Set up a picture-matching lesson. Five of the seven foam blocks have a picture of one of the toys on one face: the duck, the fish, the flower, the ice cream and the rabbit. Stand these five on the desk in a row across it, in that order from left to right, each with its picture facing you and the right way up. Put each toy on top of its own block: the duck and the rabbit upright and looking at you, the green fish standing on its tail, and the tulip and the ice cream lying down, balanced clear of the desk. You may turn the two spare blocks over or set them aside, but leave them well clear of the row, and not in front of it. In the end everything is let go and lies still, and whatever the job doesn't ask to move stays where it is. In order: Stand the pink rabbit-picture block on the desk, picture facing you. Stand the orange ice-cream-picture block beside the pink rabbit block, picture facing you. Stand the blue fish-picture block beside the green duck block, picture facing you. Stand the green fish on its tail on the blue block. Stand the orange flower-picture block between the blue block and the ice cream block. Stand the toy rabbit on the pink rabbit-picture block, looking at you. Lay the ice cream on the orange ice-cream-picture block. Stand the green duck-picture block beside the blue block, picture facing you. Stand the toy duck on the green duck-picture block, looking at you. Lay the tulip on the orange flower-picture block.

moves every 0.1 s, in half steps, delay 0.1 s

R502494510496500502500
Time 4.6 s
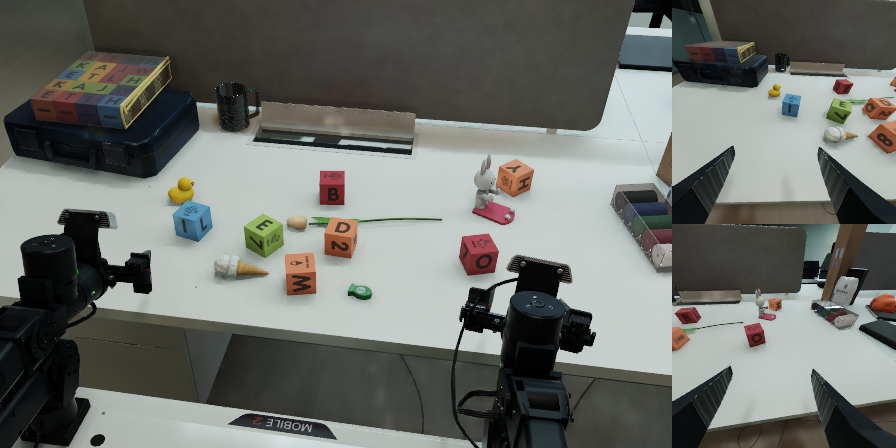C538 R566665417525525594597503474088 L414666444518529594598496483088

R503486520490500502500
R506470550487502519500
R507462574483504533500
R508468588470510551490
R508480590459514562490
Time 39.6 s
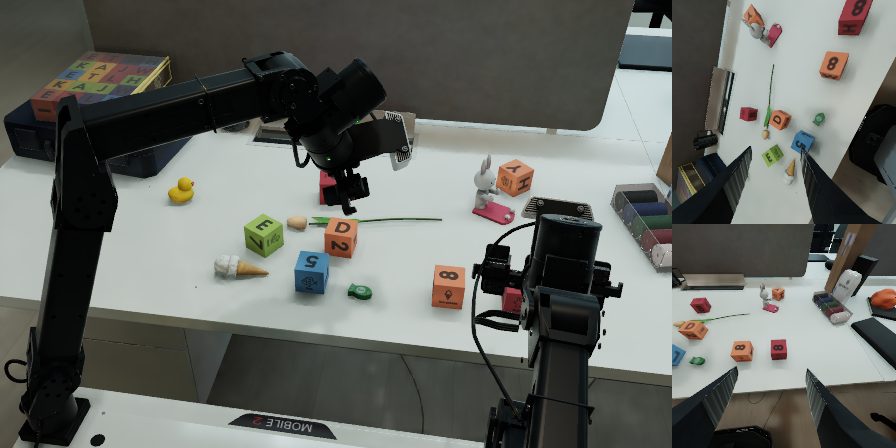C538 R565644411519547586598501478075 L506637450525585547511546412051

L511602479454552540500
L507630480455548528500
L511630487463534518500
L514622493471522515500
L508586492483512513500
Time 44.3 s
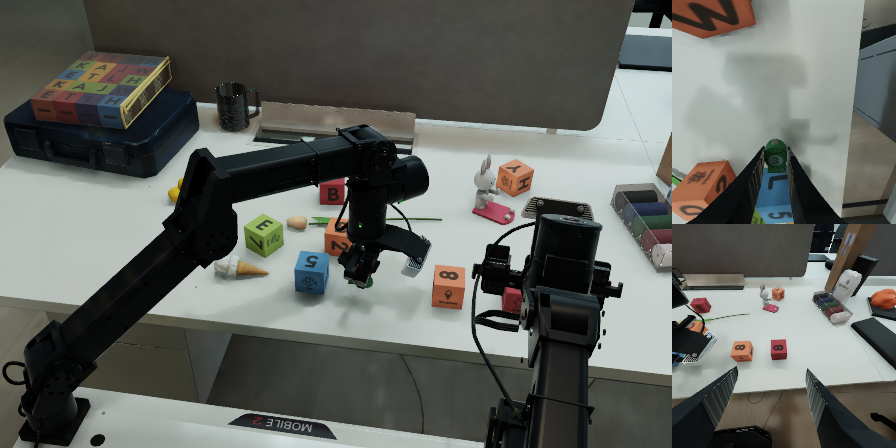C538 R565644411519547586598501478075 L510685447498600500464499407022

L500494500
L500496500
L500496500
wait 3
L498482502504498496490
L496468502510496494490
L492462508527488483490
L489466513543482474490
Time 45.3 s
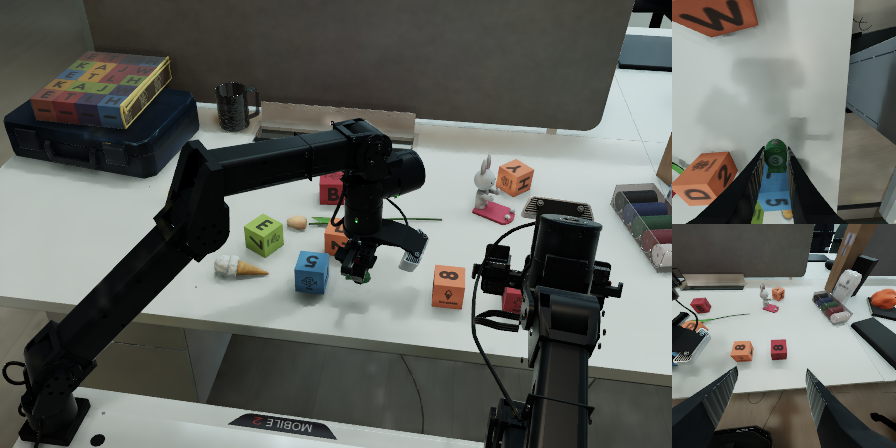C538 R565644411519547586598501478075 L509681447500600503466503406022

L491468520558470459490
L493468528566462447490
L491466532565456437490
L494462534565452429490
L491462532559448423490
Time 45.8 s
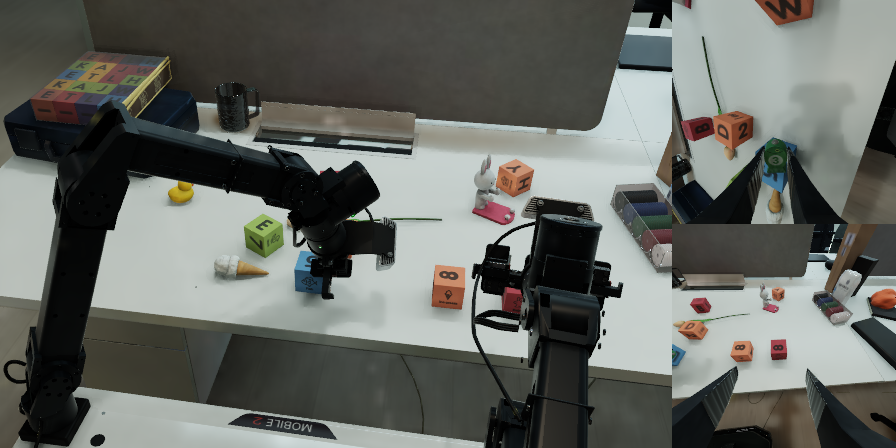C538 R565644411519547586598501478075 L501675448523585547497549413022

L489458531552448419490
L485458529546448416490
L481456525542448412490
L477460521536450408490
L475462519532450406490
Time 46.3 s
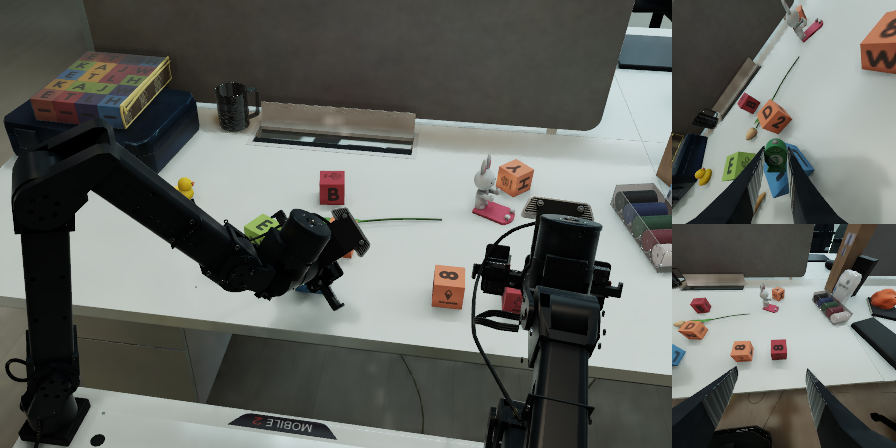C538 R565644411519547586598501478075 L495670452535542584559559445022

L471476517526452405490
L469482515522452403490
L472504511516464423490
L478520507511474443490
L488522503507486468490
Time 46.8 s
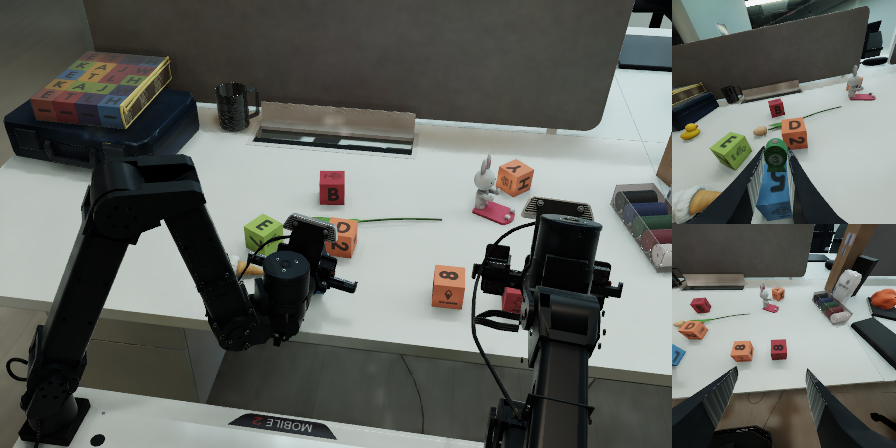C538 R565644411519547586598501478075 L489670455520507598597515479022

L494520500503492482490
L498514500502496492490
L496512500
L496506500
L498504500
